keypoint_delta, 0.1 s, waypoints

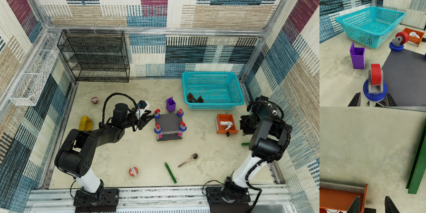R 469 927 487, -2 100 5, 11 5 -99, 31. L -36 837 532, 80 32 50, 54 -4 -84, 30. Camera 982, 1 82 57, 100 -1 0

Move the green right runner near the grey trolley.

R504502500506504490500498481 L500501500498499504503498496
